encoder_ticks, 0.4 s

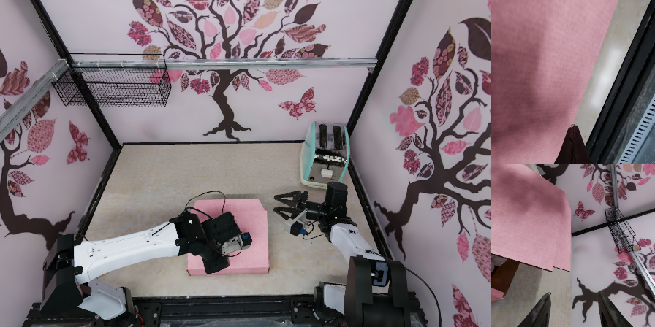R joints -7 71 30 9 -77 -102, 273 -175 192, 32 94 -12, 34 0 94, 47. L joints -66 89 71 -60 1 6, 123 10 124, 8 -21 -97, -95 -31 -1, 0. Camera -143 -54 879, 65 -2 -76, -3 -100 0
1970,2859,2386,2151,1172,886,47,1299,3057,2861,1369,2061,2116,0

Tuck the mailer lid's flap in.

1970,2862,2386,2147,1173,883,47,1300,3058,2855,1358,2073,2120,0
